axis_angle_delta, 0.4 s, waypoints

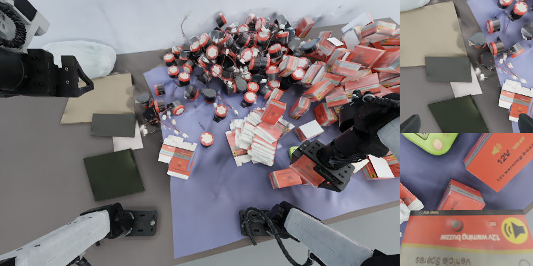R 136 -312 113, -19 6 -98, -77 -62 11, 80. L 278 274 317, 50 0 -87, 0 -100 0, 94. Camera 58 -3 561, 41 0 -91, 0 -100 0

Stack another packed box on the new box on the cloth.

right position: -1.1 2.5 -1.5; rotation: 0.81 0.41 0.42 22.4; gripper: 7.4
left position: 0.0 0.0 0.0
